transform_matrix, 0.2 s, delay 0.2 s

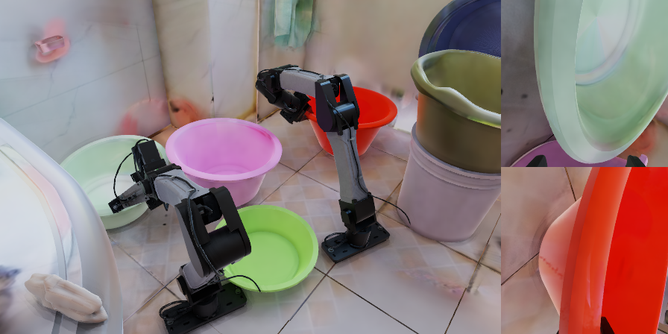R 422 -332 175, 9 -78 -62, -3 -62 78, 19. L 322 255 157, 73 2 -68, 67 20 72, 58. Camera -491 362 875, 68 -35 -64, -45 -89 0
right matrix: 0.995 -0.028 0.092 0.422 0.055 -0.622 -0.781 -0.332 0.080 0.782 -0.618 0.175; gripper: 0.019
left matrix: -0.150 0.665 0.731 0.322 0.980 0.199 0.020 0.255 -0.132 0.720 -0.682 0.157; gripper: 0.058

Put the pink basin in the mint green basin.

right matrix: 0.995 -0.028 0.092 0.422 0.055 -0.622 -0.781 -0.332 0.079 0.783 -0.617 0.175; gripper: 0.000
left matrix: 0.211 0.779 0.590 0.253 0.970 -0.090 -0.227 0.205 -0.124 0.620 -0.775 0.158
